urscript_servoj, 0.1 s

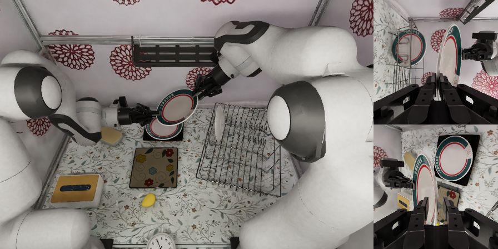R joints 13 3 -6 -121 47 115 -72, 529 -104 303, -6 66 -75, 13 -74 -66, 24. L joints 4 23 -2 -131 -92 92 19, 501 72 218, 8 -100 0, 0 0 100, 5. Camera -130 -54 903, 64 0 -77, -1 -100 0
servoj([0.2209, 0.0538, -0.1087, -2.1062, 0.8254, 2.0157, -1.2490]) # right
rq_move(183) # right
servoj([0.0708, 0.4000, -0.0374, -2.2856, -1.6020, 1.6074, 0.3302]) # left
rq_move(241) # left

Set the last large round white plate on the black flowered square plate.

servoj([0.2051, 0.0236, -0.1218, -2.0981, 0.7822, 1.9904, -1.2259]) # right
rq_move(159) # right
servoj([0.0895, 0.3885, -0.0155, -2.3013, -1.5638, 1.5948, 0.3286]) # left
rq_move(255) # left
